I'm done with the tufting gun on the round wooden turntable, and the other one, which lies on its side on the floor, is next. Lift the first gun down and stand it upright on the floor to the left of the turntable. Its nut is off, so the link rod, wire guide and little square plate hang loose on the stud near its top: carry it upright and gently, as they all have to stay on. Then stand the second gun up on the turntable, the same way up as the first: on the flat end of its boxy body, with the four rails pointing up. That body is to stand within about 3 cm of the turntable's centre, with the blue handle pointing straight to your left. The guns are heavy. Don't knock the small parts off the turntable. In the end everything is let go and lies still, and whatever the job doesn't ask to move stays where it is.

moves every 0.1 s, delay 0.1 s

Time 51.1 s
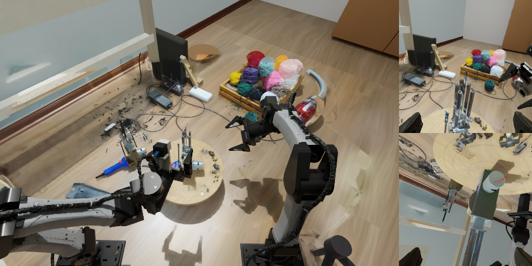C551 R532663374420560507513528405092 L488638344532503595594490469093

L498523500495499513500
L497519500496499511500
L497514500497499508500
L498509500498499505500
L498505500499499503500
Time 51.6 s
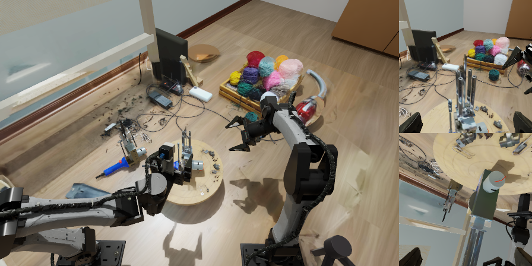C551 R532663374420560507513528405092 L487644344531510594595499469093

L499502500
hold
hold
hold
hold
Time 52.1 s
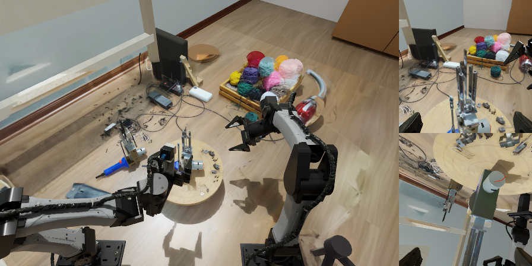C551 R532663374420560507513528405092 L487645344531512594595501469093

hold
hold
hold
hold
hold
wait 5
